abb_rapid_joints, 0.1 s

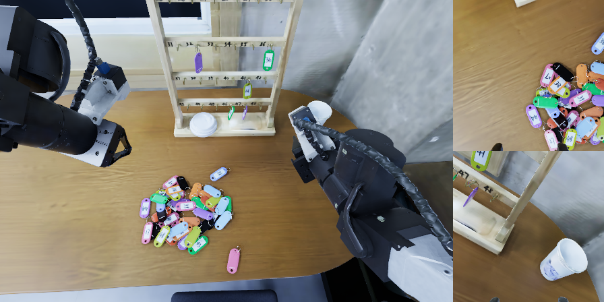R joints 12 62 24 17 6 -28, 349 -174 170, 93 8 -35, 25 -84 48, 38. L joints -4 74 74 -65 7 16, 292 190 218, 41 -15 -90, -36 -93 -1, 36. Camera 55 3 548, 56 -2 -83, -2 -100 1
T_ROB_R: MoveAbsJ [11.7,62.3,24.5,17.2,6.3,-28.2], vmax, fine, tool0;
T_ROB_R: g_MoveTo 38.2;
T_ROB_L: MoveAbsJ [-3.7,73.9,74.0,-65.0,7.3,15.9], vmax, fine, tool0;
T_ROB_L: g_MoveTo 36.3;

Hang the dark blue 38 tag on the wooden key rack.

T_ROB_R: MoveAbsJ [3.1,56.5,23.7,12.7,-11.8,-25.6], vmax, fine, tool0;
T_ROB_R: g_MoveTo 39.1;
T_ROB_L: MoveAbsJ [-7.6,75.3,69.1,-56.3,8.9,19.1], vmax, fine, tool0;
T_ROB_L: g_MoveTo 35.9;
